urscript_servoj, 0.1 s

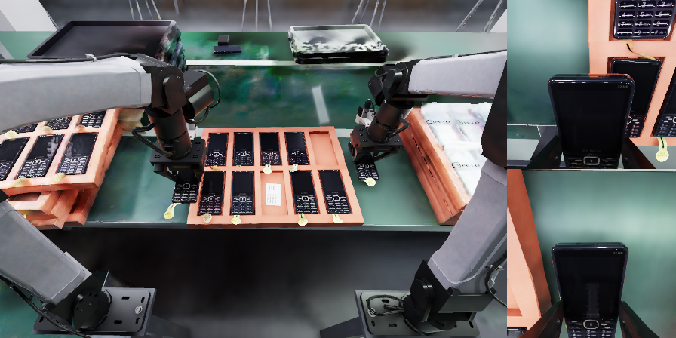R joints 1 111 79 -55 0 0, 365 -298 38, 4 1 -100, 3 -100 -1, 55. L joints -31 97 75 -68 1 -32, 259 157 90, -2 1 -100, 1 -100 -1, 55. Camera -64 0 537, 61 1 -79, 1 -100 0
servoj([0.0219, 1.9301, 1.3833, -0.9674, 0.0049, -0.0067]) # right
rq_move(104) # right
servoj([-0.5362, 1.6976, 1.3056, -1.1851, 0.0188, -0.5513]) # left
rq_move(104) # left

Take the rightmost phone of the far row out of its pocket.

servoj([0.0218, 1.9862, 1.3866, -0.9654, 0.0047, 0.0000]) # right
rq_move(135) # right
rq_move(132) # left
